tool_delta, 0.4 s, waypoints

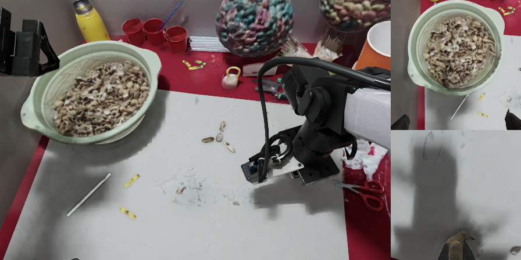R 174 508 182, 1 100 -2, -30 2 95, 12. L -247 255 250, 4 89 46, 100 1 -10, 92. Camera 551, -4 88 48, 100 4 0

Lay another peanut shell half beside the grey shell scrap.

R515527486498499502495 L500500500500500500500
